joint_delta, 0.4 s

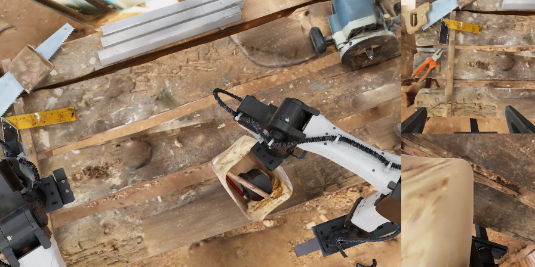R joints 39 92 88 -86 0 14, 216 -138 181, -1 -1 -100, 41 -91 0, 3. L joints 14 77 99 -83 7 11, 280 358 312, 49 0 -87, 1 -100 1, 94. Camera -12 115 1299, 28 -10 -95, -33 -94 0

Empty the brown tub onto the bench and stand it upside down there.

R483476556499601249497
